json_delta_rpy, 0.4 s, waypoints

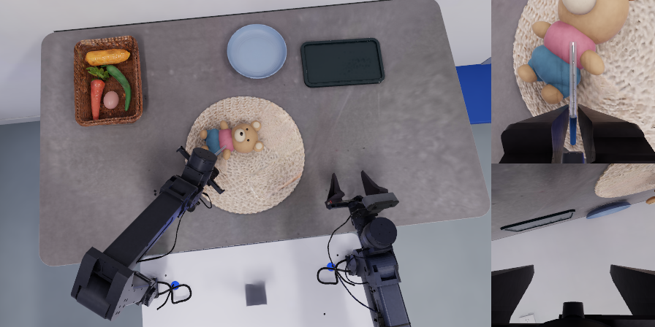R 244 -287 128, 97 8 -22, -2 97 25, 88. L 341 99 62, 48 -16 -86, -75 -58 -31, 7. Camera 134 16 1012, 20 -3 -98, -11 -99 1

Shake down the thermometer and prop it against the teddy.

{"right": {"position": {"x": 0.0, "y": 0.1, "z": 0.0}}, "left": {"position": {"x": -1.0, "y": -0.1, "z": -2.8}, "rotation": {"roll": 0.1, "pitch": 0.5, "yaw": -0.1}, "grip": 0.00}}
